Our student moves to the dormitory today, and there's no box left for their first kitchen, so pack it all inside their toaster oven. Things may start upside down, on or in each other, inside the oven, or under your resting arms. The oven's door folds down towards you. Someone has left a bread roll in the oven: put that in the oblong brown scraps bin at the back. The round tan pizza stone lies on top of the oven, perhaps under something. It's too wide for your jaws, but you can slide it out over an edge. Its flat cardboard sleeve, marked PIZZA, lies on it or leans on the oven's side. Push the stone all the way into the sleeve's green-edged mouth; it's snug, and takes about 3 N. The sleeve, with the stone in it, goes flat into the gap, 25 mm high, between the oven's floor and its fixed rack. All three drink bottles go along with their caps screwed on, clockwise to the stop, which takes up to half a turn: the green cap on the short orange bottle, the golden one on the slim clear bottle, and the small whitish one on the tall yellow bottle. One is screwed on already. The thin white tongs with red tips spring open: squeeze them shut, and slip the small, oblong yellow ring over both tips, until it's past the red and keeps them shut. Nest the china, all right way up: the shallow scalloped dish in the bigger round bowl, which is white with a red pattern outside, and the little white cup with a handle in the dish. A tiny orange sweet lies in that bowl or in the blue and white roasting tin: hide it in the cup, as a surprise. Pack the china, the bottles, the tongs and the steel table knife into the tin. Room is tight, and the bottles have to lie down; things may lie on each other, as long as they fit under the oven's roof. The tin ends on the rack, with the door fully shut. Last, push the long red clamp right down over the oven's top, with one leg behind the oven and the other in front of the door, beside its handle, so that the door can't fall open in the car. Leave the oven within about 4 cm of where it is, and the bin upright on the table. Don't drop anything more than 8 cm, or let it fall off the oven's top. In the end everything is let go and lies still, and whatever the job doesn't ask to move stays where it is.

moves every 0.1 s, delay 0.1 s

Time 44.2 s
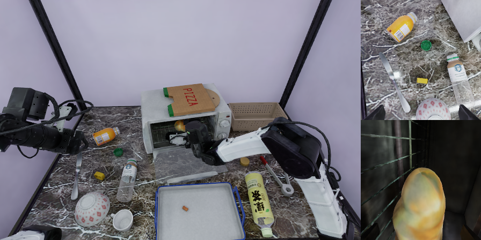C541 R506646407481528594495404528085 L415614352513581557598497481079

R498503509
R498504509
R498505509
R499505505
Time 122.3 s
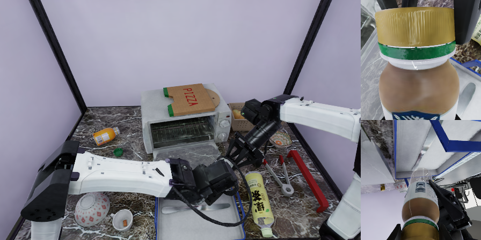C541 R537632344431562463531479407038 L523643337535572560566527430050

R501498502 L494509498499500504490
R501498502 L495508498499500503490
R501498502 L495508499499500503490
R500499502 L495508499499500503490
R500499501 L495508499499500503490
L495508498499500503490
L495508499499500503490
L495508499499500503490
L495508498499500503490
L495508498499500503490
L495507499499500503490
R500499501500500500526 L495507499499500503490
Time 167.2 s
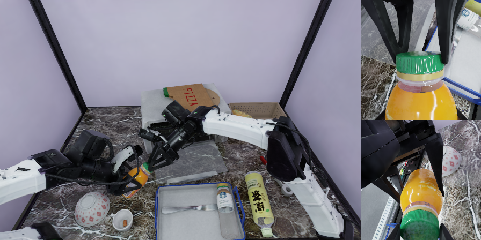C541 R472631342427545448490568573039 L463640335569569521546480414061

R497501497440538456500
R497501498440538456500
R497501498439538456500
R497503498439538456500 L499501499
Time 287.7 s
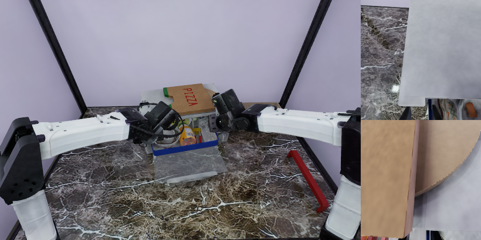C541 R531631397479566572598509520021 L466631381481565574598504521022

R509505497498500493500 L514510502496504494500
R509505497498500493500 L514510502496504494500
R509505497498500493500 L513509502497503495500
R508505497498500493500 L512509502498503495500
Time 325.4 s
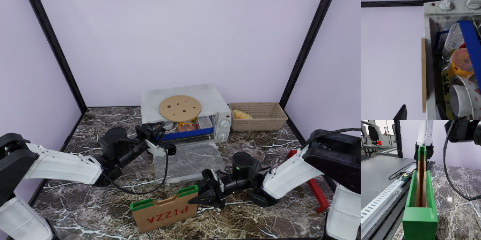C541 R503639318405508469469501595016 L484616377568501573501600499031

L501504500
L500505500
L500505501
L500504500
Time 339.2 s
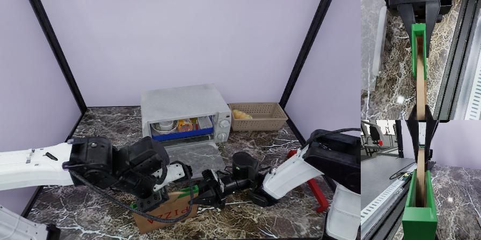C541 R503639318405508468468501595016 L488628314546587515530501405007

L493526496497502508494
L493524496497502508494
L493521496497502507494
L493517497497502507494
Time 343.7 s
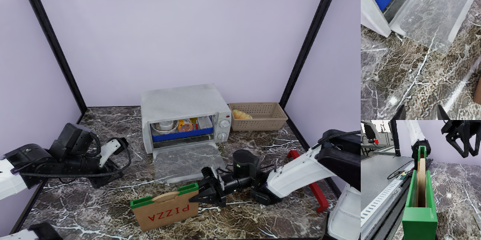C541 R504636319405513473473505596016 L446637341548577542568497427034

R497448498517497507490 L485517528508495493500
R498456497522497508490 L496506519507499494500
R498464495524496508490 L503500512506502495500
R498469494526496508490 L507495508505503496500
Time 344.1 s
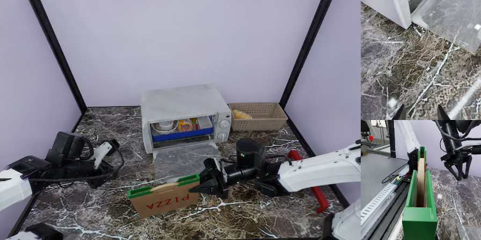C541 R504625321404514477475488596016 L440643346548574548573498432034

R497469493527495509490 L507495507504503497500
R497465493528495510490 L505497506502502497500
R497462493529495511490 L505498505502502498500
R496460494530497511490 L504499504
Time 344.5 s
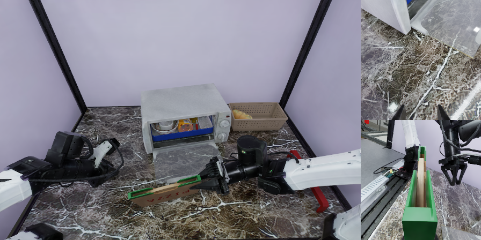C541 R504623321403517480476466591016 L441641347550571550572498430034

R496460494530497511490 L502500503
R496461495530499510490
R497461496530500509490
R497462497530502508490
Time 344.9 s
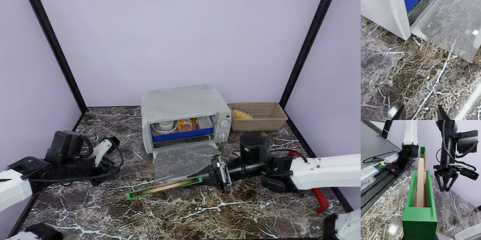C541 R504619322403519487478444580016 L442641348552569550571499429034

R497461497530504507490
R497461498529506507490
R497462499529508506490
R497462501528510506490
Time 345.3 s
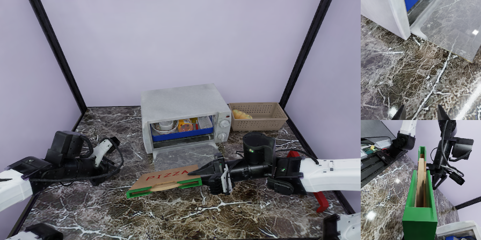C541 R504616322402522498482425564016 L442641348552569550571499429034

R497463503527511505490
R498463503525513505490
R498462504524515505490
R498461504523516506490
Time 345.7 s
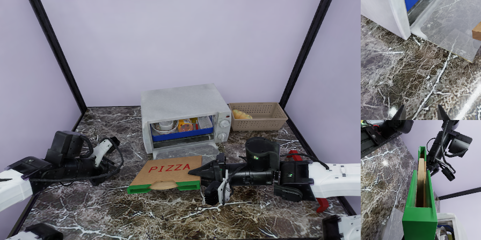C541 R505616323405526516485413548016 L442641348552569550571499429034

R499460504522517506490
R500461505521519507490
R500461506520520507490
R500462505515515509490
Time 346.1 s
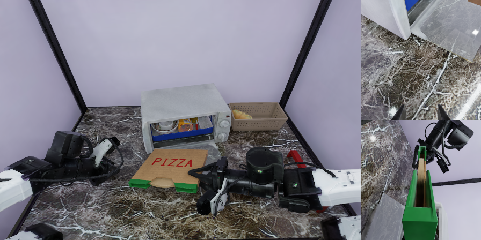C541 R505615323410526535485406532016 L442641348552569550571499429034

R499462505510509511490
R498462505506505512490
R496463501504501513490
R494463498503499514490
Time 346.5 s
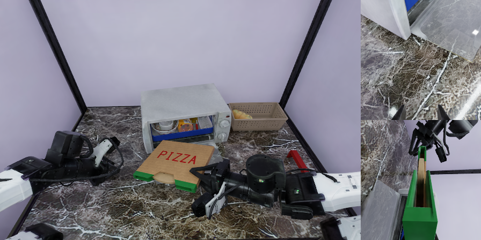C541 R506615325414526545485405526016 L442641348552569550571499429034

R493463496502498514490
R493464496502498514490
R494467496502498513490
R496473497501498511490
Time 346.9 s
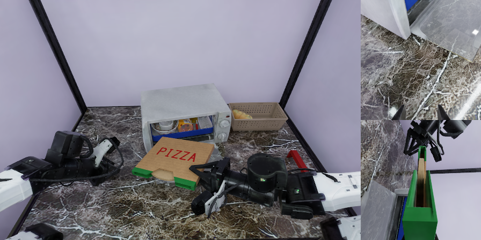C541 R505611325413520545490403524016 L442641348551570550571498429034

R498482498500498507490
R499490498500499504490
R499498499
R499503499
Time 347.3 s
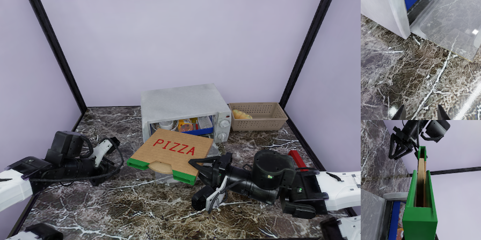C541 R504605325411512545498403522016 L442641348551570550571498429034

R499506499
R500506499
R499506499
R500506499
R500506499
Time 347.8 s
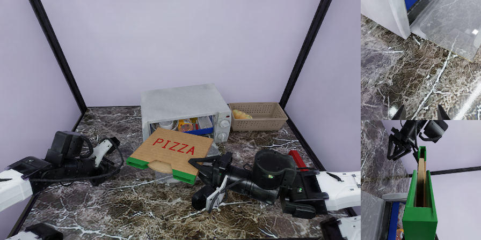C541 R504604325411512545498403523016 L442641348551570550571498429034

R500506500
R500506500
R500506500
R500505500
R501506501503506497490
R502507502506513496490
R503509502509519495490
R505509507511524495490
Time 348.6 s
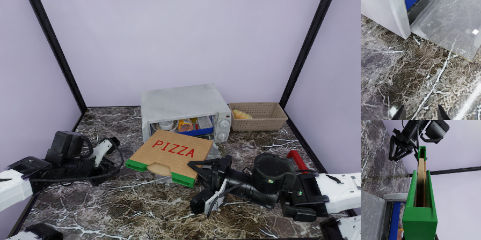C541 R503607322413514548496402521016 L442641348551570550571498430034

R508508512511527496490
R510507515511530497490
R511509516509531497490
R511510514508531497490
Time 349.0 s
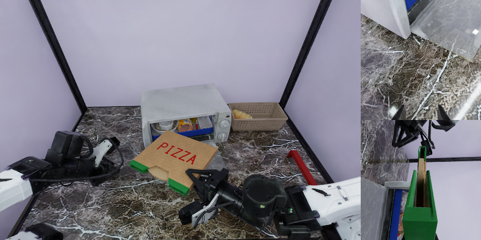C541 R503613322426514565494401514016 L442641348551570550571499430034

R511511514506531498490
R511510513506531499490
R510515515505530500490
R509521516503530500490
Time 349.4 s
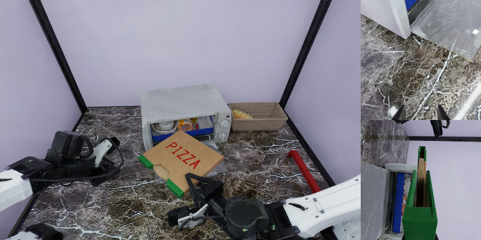C541 R502618324443512581493401510016 L442641348551570550571499430034

R507528520502528502490
R505532523501526503490
R506538527501523502490
R507542533501522501490
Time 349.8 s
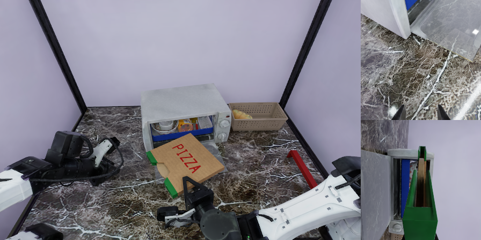C541 R500629327460510591497401510016 L442641348551570550571499430034

R508543538501521501490
R507543539501520502490
R506541536501516501490
R506538532501513500490
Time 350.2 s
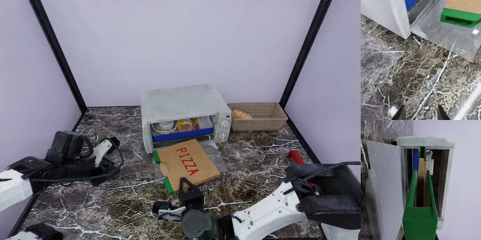C541 R499643337473510596500401511016 L442641348551570550571499430034

R509532526501510498490
R510527522501508496490
R510517515501507496490
R508509511501505496490
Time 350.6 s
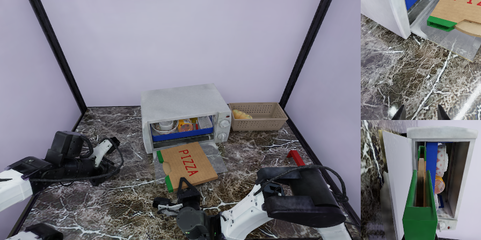C541 R499652343478510597501401511016 L442641348551570550571499430034

R507504508501505496490
R507504507501504495490
R508505507501504494490
R509506507501504493490
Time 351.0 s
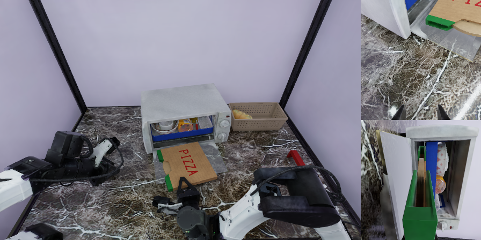C541 R499651343478509597504401510016 L442641348551570550571499430034

R509507506500504493490
R508506505500504494490
R506504502500503495490
R504503500500502496490
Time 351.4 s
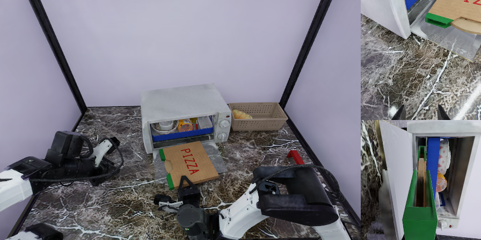C541 R500652345481510598500400510016 L442641348551570550571499430034

R502502499
hold
hold
hold
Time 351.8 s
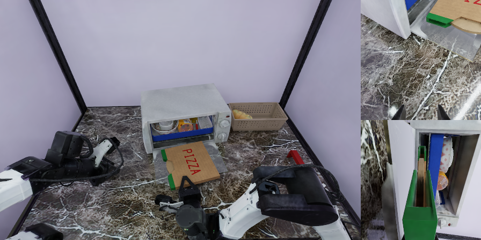C541 R501653345482510598497401510016 L442641348551570550571499430034

hold
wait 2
R500500504500499502490
R500500509499499503490
R499500512499498503490
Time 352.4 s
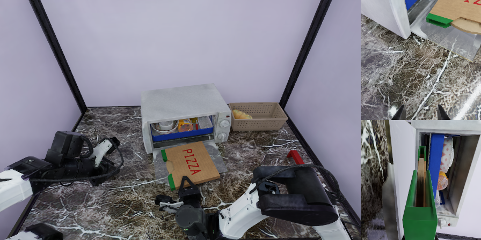C541 R501653345483510598497401510016 L442641348551570550571499430034

R498500515499498502490
R495500515500497502490
R493499513500497502490
R490499513500496502490
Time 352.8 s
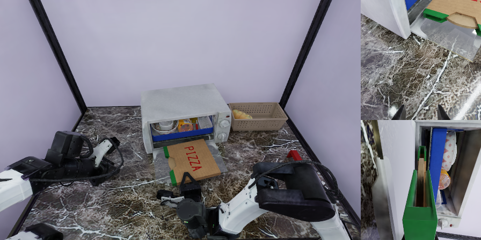C541 R502654350485511598497401510016 L442641348551570550571499430034

R490498513500496502490
R490498515500496503490
R490500517500496503490
R490500518500496502490
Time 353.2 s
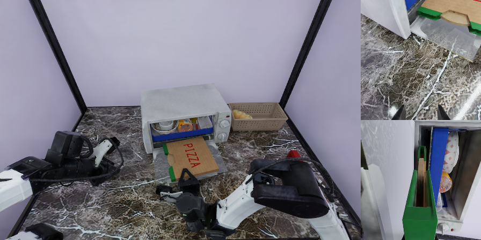C541 R501654354485511598497401511016 L442641348551570550571499430034

R490500519500496502490
R491500518500496501490
R492500516501496501490
R493500509501496501490
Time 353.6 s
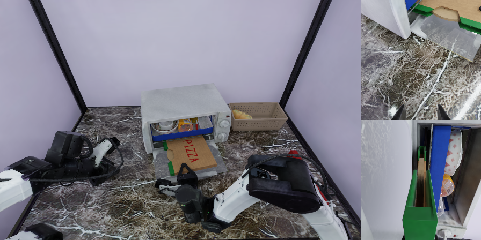C541 R500654360485511598498401511016 L442641348551570550571499430034

R493500504501496501490
R493500501500495501490
R493500500500495501490
R493500500500495501490
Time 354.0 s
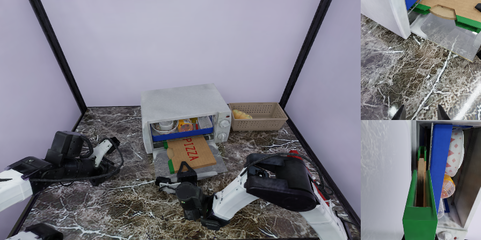C541 R500654361486511598498401510016 L442641348551570550571499430034

R493500500500495501490
R494500500500496501490
R496500500
hold
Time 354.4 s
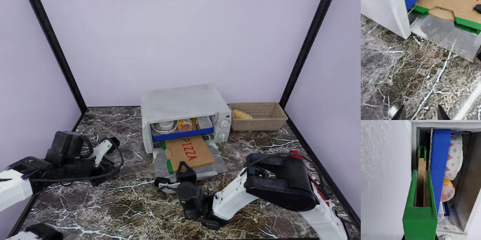C541 R499654361482511598498401511016 L442641348551570550571499430034

hold
hold
hold
hold
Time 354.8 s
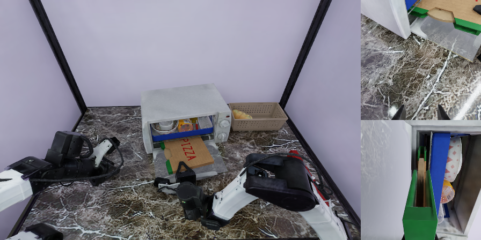C541 R498654361481511598498401510016 L442641348551570550571499430034

hold
R501500500500501500514
R501500500500501500511
R501500500500501500510
R501502500
R502502500
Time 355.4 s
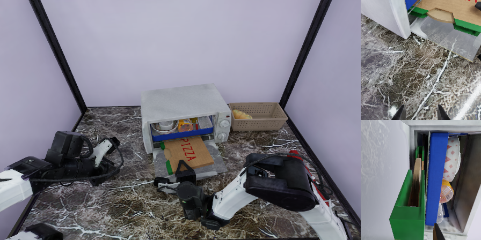C541 R498654361481510598499401510026 L442641348551570550571499430034

R501502500
R503509499491499492500
R505516499483498485500
R506515499477498486505
R506511500474499489505
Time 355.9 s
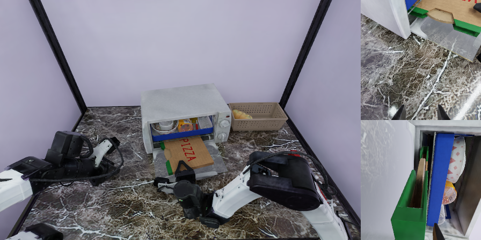C541 R498655361482519596493402518027 L442641348551570550571499430034

R507508500474500492509
R508506499474500494506
R509502499474500495510
R509502498474500495506
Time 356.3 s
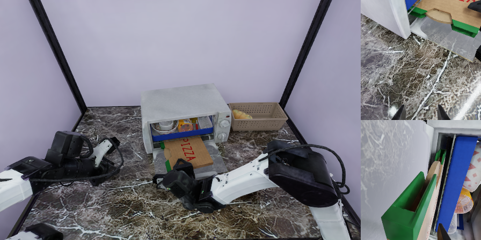C541 R497656363483541590489409539038 L442641348551570550571499430034

R509502498474501495509
R510503498474501495506
R508497501477502497509
R506492505480503499506
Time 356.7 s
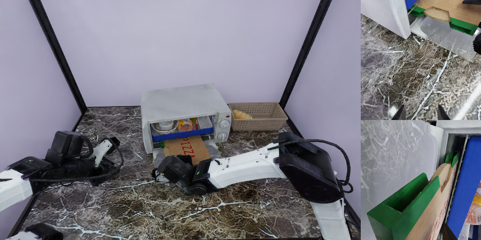C541 R497655365485559579487419558049 L442641348551570550571499430034

R507492497486503499509
R509497486491502498506
R512506474494501496500
R513505469496500496500
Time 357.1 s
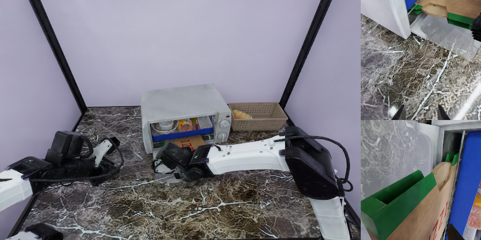C541 R497653366486566574490425566057 L442641348551570550571499430034

R509501465498500499500
R506495465499500502500
R506491474500504509506
R509491483501508515506
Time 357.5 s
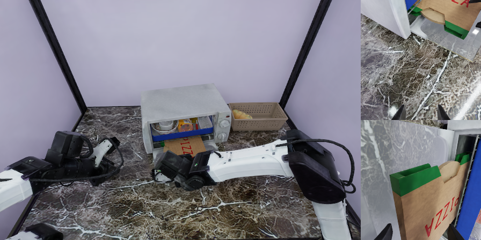C541 R497653357484567572491426567059 L442641348551570550571499430034

R512492491502515523500
R511490495503519531500
R512490494503524540500
R513490492503528547500
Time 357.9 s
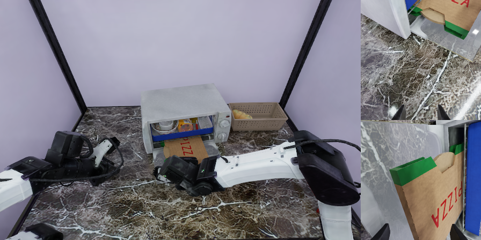C541 R500653356480563575518427566063 L442641348551570550571499430034

R514494490503532553500
R515497489502534557500
R516502489502534557500
R517506488501533556500
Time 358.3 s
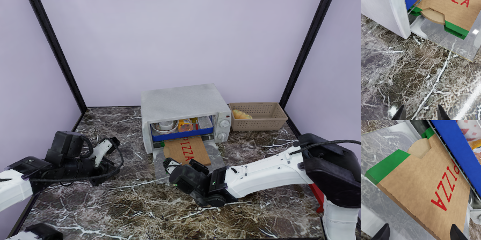C541 R504653355477551583567446551063 L442641348551570550571499430034

R516508489500530550500
R515509489500527545500
R513509491500523537500
R513513492500519529500
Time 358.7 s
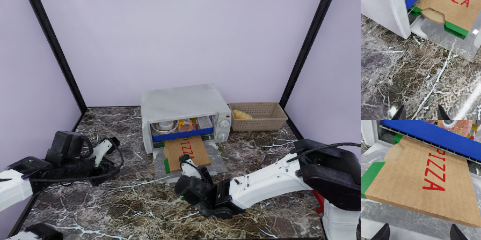C541 R506653353479541588594485530063 L442641348551570550571499430034

R512513493500513518500
R511511493500508509500
R511509494500504503500
R510509493
